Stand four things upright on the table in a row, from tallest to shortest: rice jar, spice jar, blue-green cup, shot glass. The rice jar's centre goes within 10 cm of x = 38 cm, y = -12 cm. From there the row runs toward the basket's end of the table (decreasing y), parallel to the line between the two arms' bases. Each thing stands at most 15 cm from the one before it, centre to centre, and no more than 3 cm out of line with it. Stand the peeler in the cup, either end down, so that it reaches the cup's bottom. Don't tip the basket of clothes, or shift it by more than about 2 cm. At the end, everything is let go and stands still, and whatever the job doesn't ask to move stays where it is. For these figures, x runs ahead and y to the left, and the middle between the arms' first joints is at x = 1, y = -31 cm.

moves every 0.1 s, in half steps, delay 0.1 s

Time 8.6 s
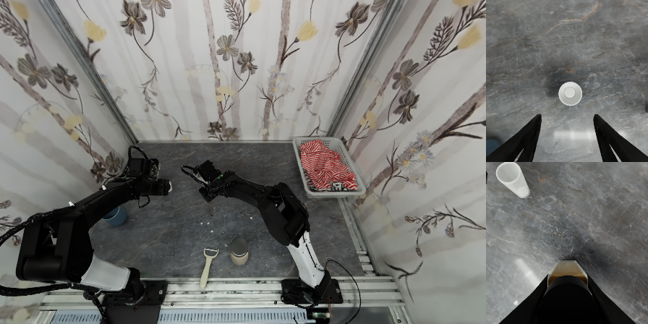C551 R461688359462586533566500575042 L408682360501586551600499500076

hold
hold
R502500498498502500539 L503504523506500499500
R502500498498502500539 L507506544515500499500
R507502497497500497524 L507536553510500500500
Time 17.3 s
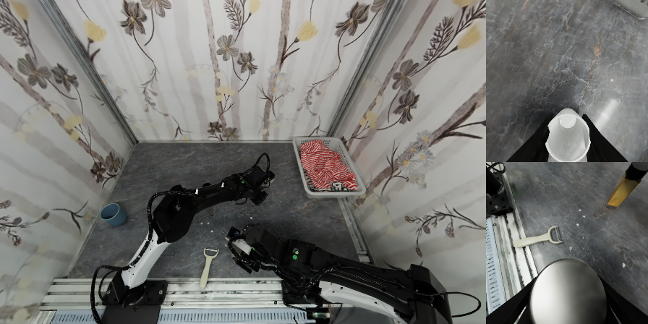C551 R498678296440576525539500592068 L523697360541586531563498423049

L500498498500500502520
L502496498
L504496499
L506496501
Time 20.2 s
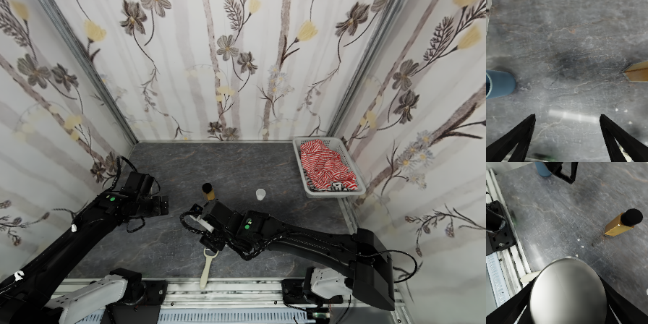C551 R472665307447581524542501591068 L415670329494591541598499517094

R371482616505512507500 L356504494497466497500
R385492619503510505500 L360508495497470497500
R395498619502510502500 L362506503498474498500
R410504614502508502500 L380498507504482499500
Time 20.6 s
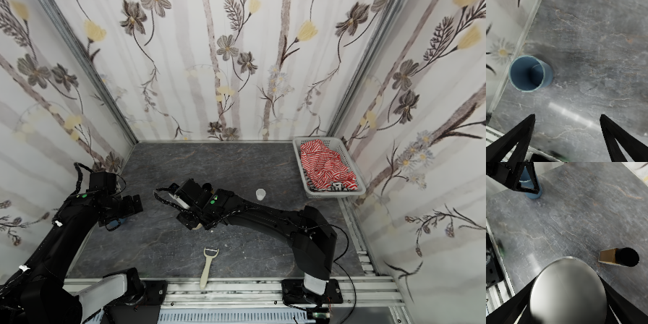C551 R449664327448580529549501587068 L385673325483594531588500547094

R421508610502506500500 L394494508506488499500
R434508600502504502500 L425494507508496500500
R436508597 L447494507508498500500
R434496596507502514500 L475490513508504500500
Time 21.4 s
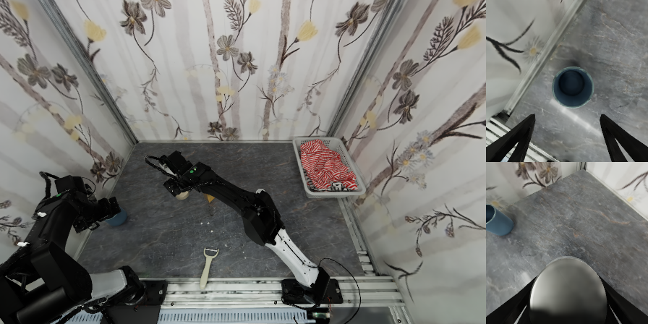C551 R430670360447576536557500582068 L366676322481595526581500559094

R486538497502496502500 L496486518508504502500
R484518499503496505500 L497488516508504502500
R481500502506496509500 L498492510
R484502501505496507500 L499496504
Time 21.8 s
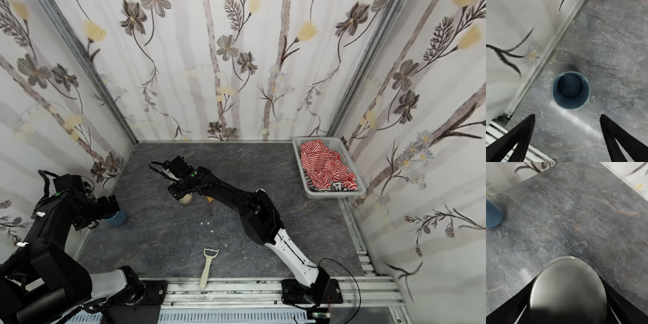C551 R431678359449579535556500583068 L366674324481594529582499558094

R484500499503496505500
R491498496
R491498496
R491498496
R491498496
R491498496
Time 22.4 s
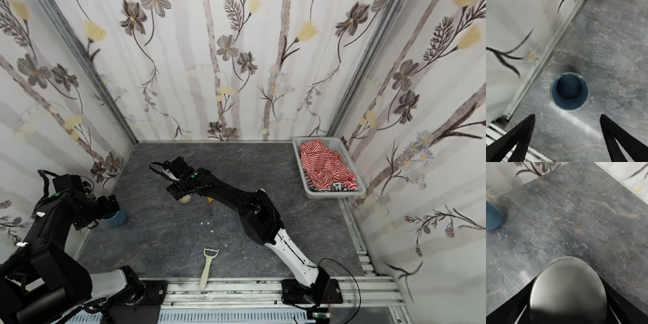C551 R430678360447577535556500583068 L366674325481594530582499557095

R491498496
R492498498
R494498501
R495498503
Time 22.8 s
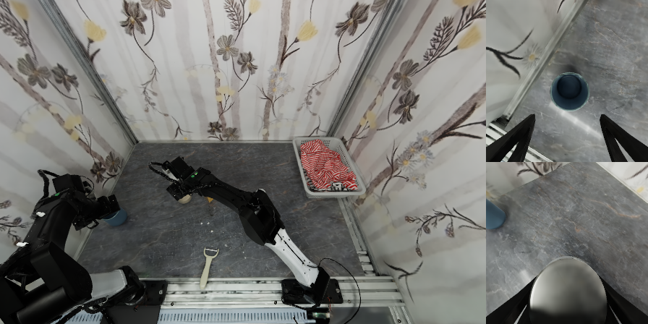C551 R430678359447577535555501583068 L366674325481594530582499557095

R495498503
R498498502
hold
hold
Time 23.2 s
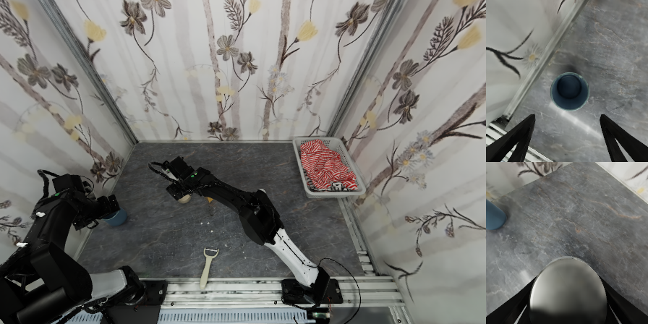C551 R430678360447577535555501583068 L366674325481594530582499557095

hold
hold
R500498500502500502528 L484504525507500506500
R500498500502500502528 L470508553516498512500
R500500500502500500518 L468542555512498509500
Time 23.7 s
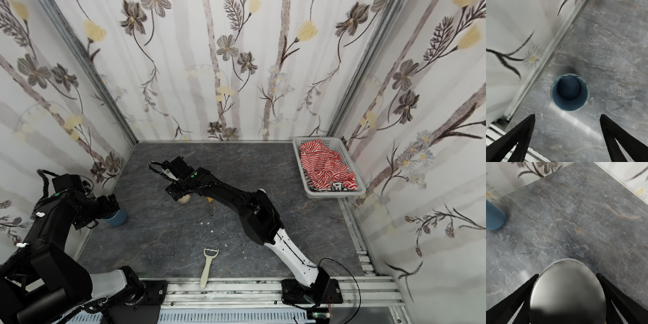C551 R429678360446577535555501583086 L365673326480593532582499557095

L476578546503500503500
R517484489498500498500 L489602522495498495500
R531474478497500495500 L501608506488498491500
R548422465502500502500 L504582499489498494500
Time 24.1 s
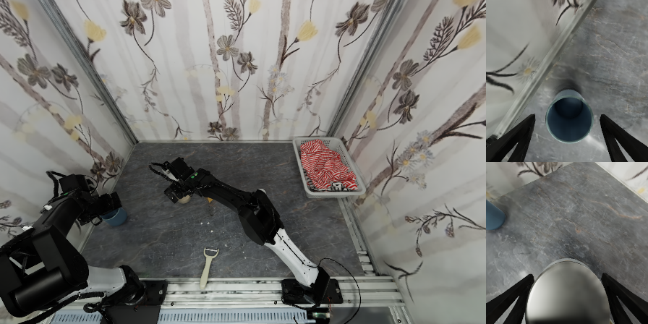C551 R429679360446577535555501583095 L361680332478591535582498557095

R557362461508500510500 L504560499493498494500
R572344450511500515500 L505540495495498497500
R582356444511500517500 L508532493495498497500
R603416430507500508500 L510532490493498496500
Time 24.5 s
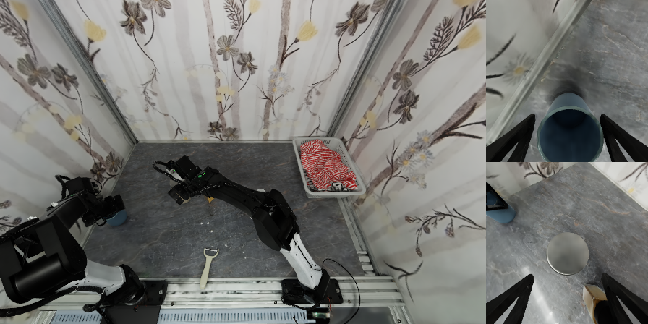C551 R440667352446577535555501583095 L360688333479592533582498557095

R610464425502500502500 L511534488493498494500
R624494416498500498500 L513536486491498494494
R632496409497502495500 L514536484491498494494
R636488406498502498500 L515534485491498494488
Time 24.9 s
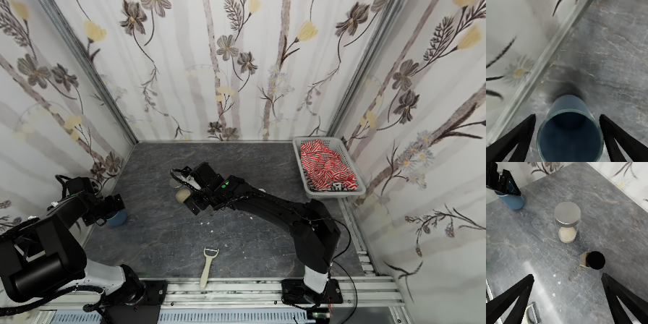C551 R457661340446577535555500583095 L360688334479592534582498557093

R639484405498502498500 L514534484491498494488
R642494399497500495500 L514532484491498494488
R647508396493500492500 L514532484491498494488
R654522392490500488500 L513528486493498494488
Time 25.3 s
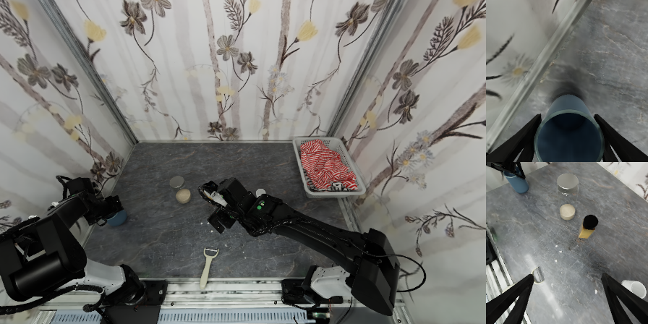C551 R483659322447577535555501583095 L360689334480592533582498557075

R659528389487502483500 L509520488495498497488
R653522396489502485500 L509520488495500497494
R646518398490502488500 L509520488495500497494
R623514414493502492500 L509520488493500496494
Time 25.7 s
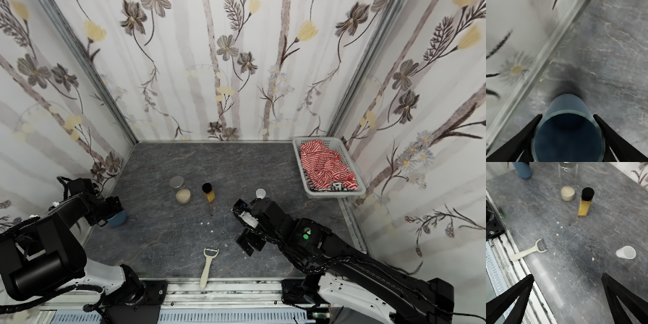C551 R503658308447577535555501583095 L360690333480592533582498557073

R603510428497502495500 L509520488493500496504
R572510452497502495500 L509520488493500496500
R550514468495502493500 L509520488493500496500
R531518480494502491500 L509520488493500496500
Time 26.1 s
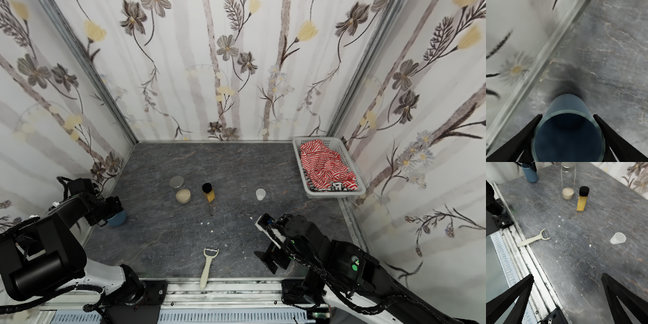C551 R519654296442572538555501584095 L360690333480592533582498557073

R521518488494502491500 L509520488493500496500
R514518493494502491500 L509520488493500496500
R511516494495502493500 L509520488493500496500
R511514496495502493500 L509520488493500496500
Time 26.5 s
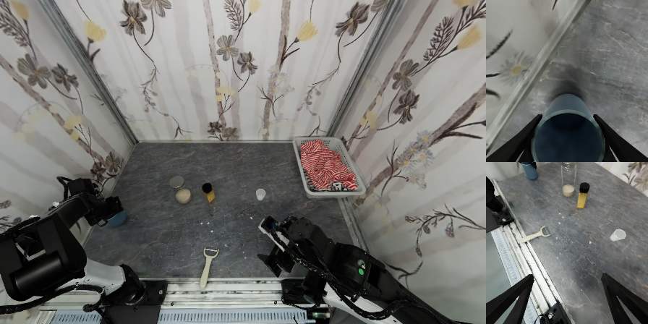C551 R521655295442573537555501584095 L360690333480592533582498557073

R509514496495502493500 L508520490493500496500
R509512498495502493500 L509520488493500496500
R506510499 L509520488493500496500
R504506501 L509520488493500496500
